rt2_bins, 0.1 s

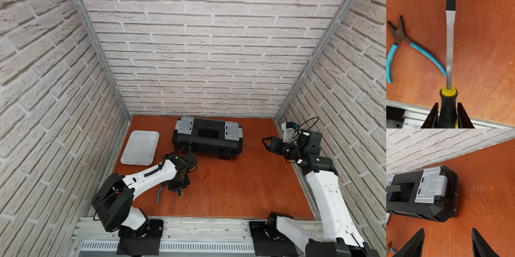R 319 -287 290, 77 27 -58, 2 -91 -40, 58. L 170 139 87, -1 1 -100, 32 -95 -1, 22. Camera -104 79 884, 64 -1 -77, 1 -100 2

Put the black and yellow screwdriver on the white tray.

0 128 128 128 128 128 128 97 137 134 129 128 128 125 255
